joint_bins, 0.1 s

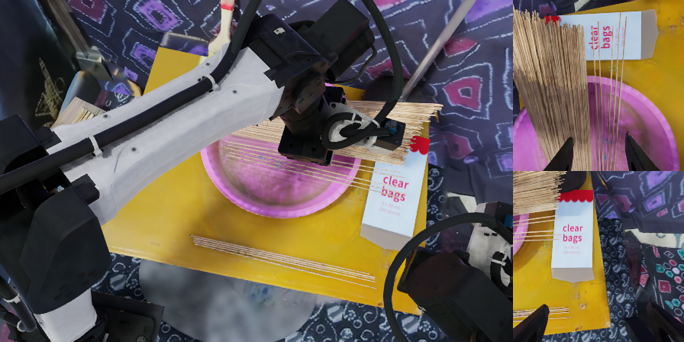R joints 58 61 45 -56 32 58, 188 -179 128, 58 -6 -81, -9 -100 1, 91. L joints -37 114 97 -58 16 57, 324 4 122, 4 -38 -92, -99 10 -8, 46. Camera 85 60 675, 31 6 -95, 20 -98 0

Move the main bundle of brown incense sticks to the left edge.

128 128 128 128 128 128 255 128 127 127 129 128 128 128
